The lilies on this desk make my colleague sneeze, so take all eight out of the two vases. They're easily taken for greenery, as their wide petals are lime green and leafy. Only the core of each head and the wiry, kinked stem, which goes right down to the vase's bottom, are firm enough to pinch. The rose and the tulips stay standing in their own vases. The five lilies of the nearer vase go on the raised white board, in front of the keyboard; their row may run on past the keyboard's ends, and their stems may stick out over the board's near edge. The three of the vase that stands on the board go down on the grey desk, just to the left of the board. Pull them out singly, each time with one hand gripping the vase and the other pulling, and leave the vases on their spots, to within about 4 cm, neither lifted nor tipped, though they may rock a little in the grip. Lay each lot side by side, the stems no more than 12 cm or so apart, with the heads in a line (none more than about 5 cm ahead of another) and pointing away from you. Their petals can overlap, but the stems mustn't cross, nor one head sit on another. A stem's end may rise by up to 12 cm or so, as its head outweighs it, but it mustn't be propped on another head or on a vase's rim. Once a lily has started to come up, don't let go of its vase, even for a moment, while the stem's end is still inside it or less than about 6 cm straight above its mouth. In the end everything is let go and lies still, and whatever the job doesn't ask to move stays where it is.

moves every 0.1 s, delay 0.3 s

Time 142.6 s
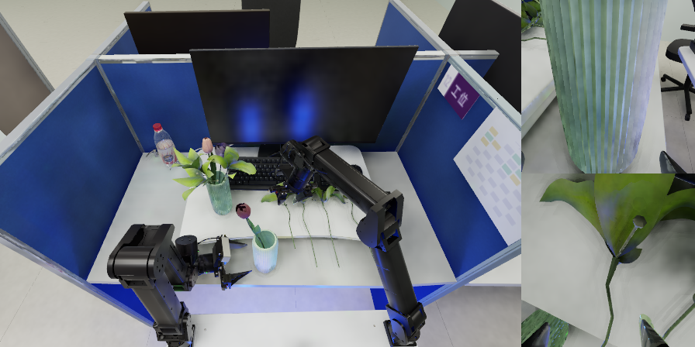C550 R517684373471596496591529531063 L486698331597514521521496402086

R486492505510494508500 L483473507504493498488
R483491504511492509500 L480466510506492497488
R487491505509494507500 L487476507504495498488
R486491505510494508500 L487476507503492498488
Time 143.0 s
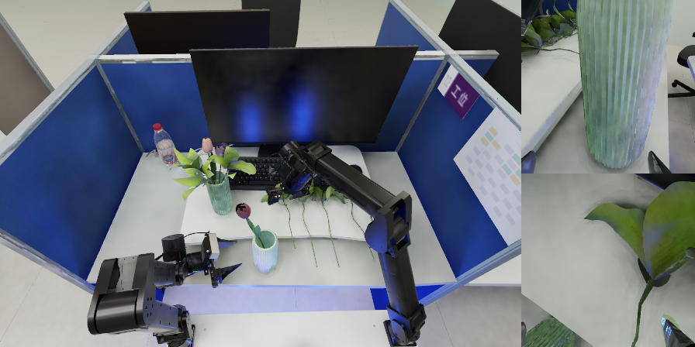C550 R511683373461592504584534543087 L478690332595513529529498404071

R483491505512492510500 L484471510504487498488
R483490505511492510500 L485472511505488498488
R481489506513491511500 L486474513505485499488
R479490506515490512500 L486474513505480499488
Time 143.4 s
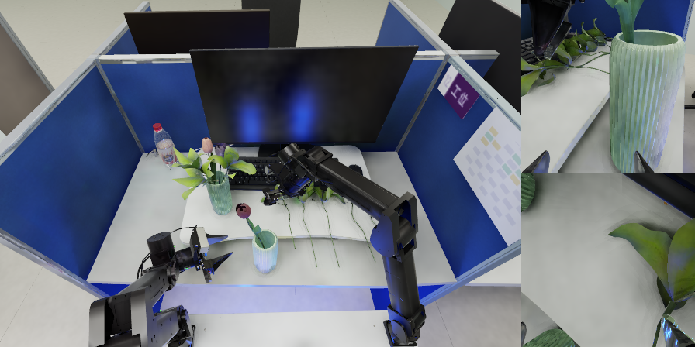C550 R507682374453588509577536553087 L473681335591509540540500408053

R476489506517489514500 L487475513506477499488
R476489506517488514500 L488479512505477498488
R477489507518489514500 L490483511505477498492
R478490506518489515500 L491485510504476498500
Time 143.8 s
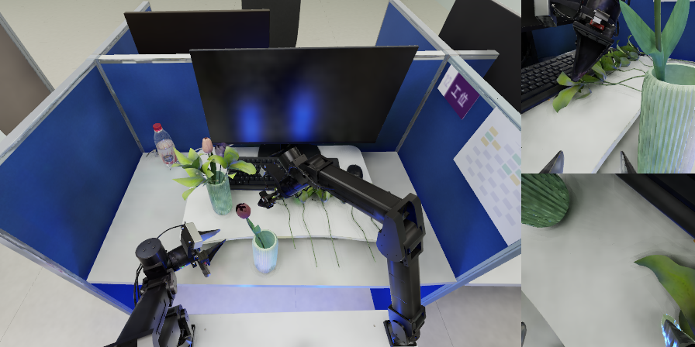C550 R500682374441580514566537565087 L468672338582505558558503418035

R478491506518488515500 L491487510503475498500
R479490506518488515500 L490489509503475498500
R480492505518488515500 L489490509503475499500
R482495505517488514500 L489488509504474499500
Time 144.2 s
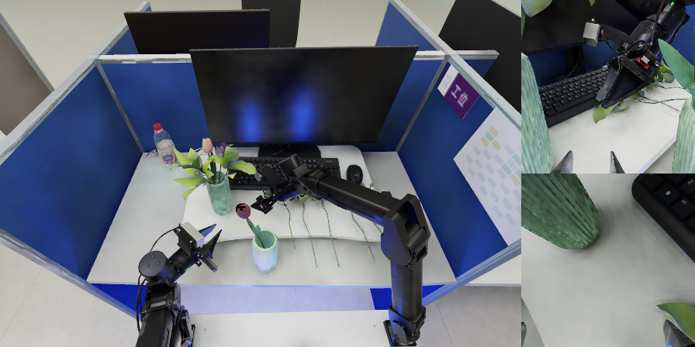C550 R493682375428567517551534579087 L466666341563500577577505437025

R483497505517489514500 L488485509505474499500
R484498505517489514500 L486480508507473499500
R484498505517489514500 L485475508509474498500
R486497504516490513500 L486472506510476497500
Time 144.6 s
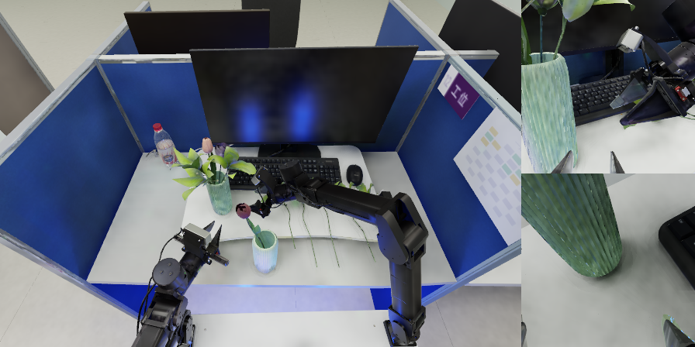C550 R486683375414549516531525592087 L466665344538499593593504462025

R490496503513493510500 L488473504509482496500
R493494503511495508500 L489475503508486496500
R494494503509495507500 L491477502507488497500
R495496503508495507500 L492479502507489497500
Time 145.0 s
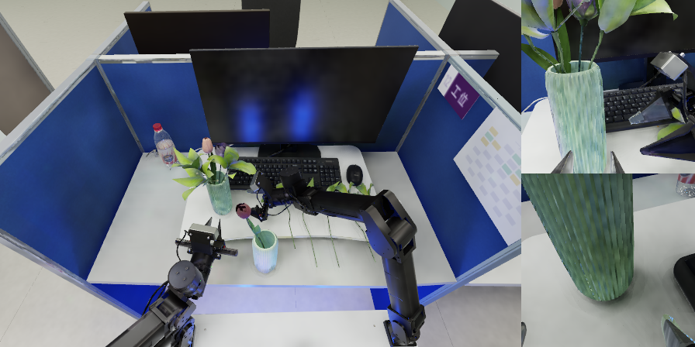C550 R481685376407536512518515597087 L464662346516495599599506485025

R495497503508496506500 L492479502507490496500
R494495503509496506500 L493479501507490496500
R496494503507497505500 L494481500506492497500
R498494503505498504500 L494485500505495497500
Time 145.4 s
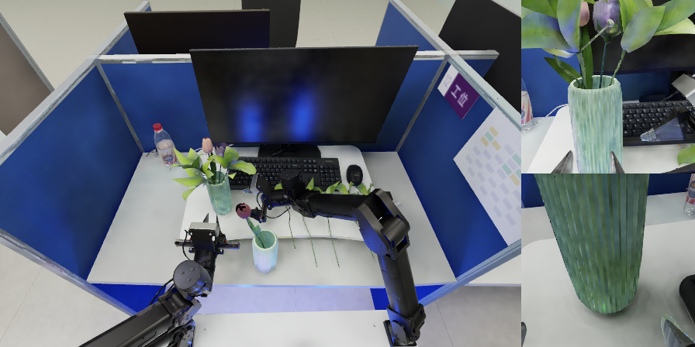C550 R479686376404528509512509599087 L462658347503490599600505498025

R499493503504499503500 L495488500504497498500
R499493503504500502500 L497491499503498499500
R499493503503500502500 L497491499503498499500
R499493503503500502500 L496491499502498499500
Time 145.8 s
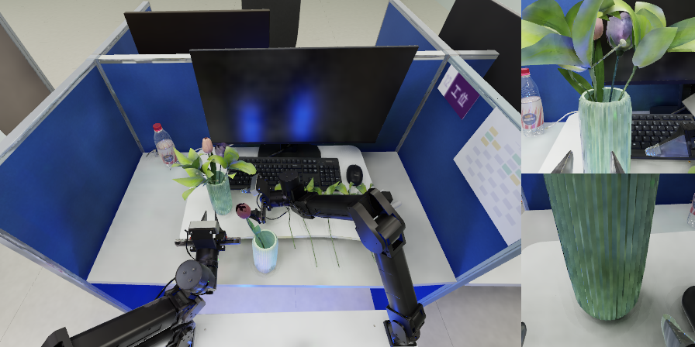C550 R478686376403524507508505600087 L461655347496486599600503504025

R500495502 L496492499502498499500
R500498501 L498495500
L499497500
L500497500
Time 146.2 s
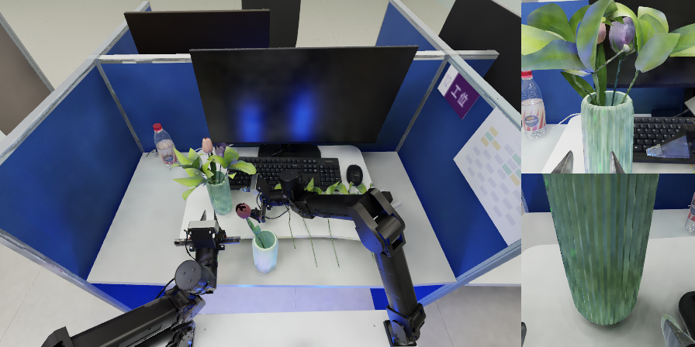C550 R478685376403523507508503600087 L461654347495485599600502505025

hold
hold
hold
hold
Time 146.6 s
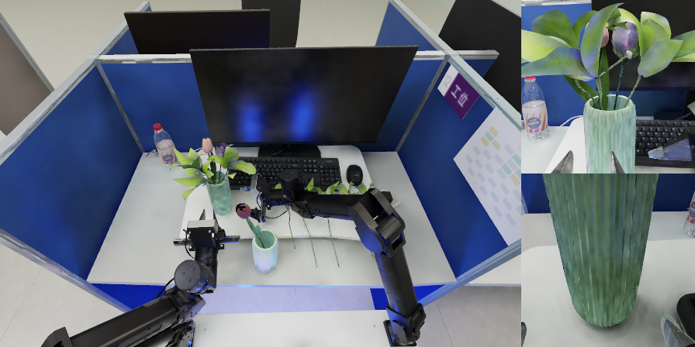C550 R478685377403522507508502600087 L460653347494484599600502506025

R488503503 L499492512500503500500
R476506505 L499483525500506499500
R474508503 L503485525500509500500
R476508501 L506500528499508500500
R478507503 L505511533499506500500
